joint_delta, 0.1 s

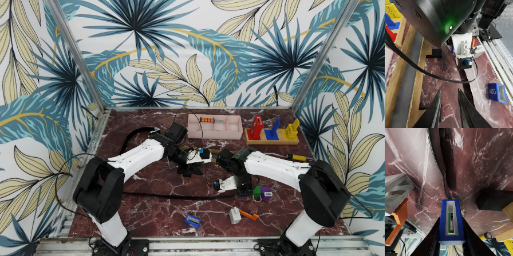R joints 40 96 61 -65 12 -48, 206 -172 56, -2 -26 -97, 100 -1 -1, 30. L joints -31 98 70 -39 43 58, 261 11 136, -13 -73 -67, -99 16 1, 29. Camera -116 55 865, 63 -1 -77, -1 -100 1

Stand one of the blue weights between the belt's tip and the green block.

R497499500500503500470 L500500500500500500501
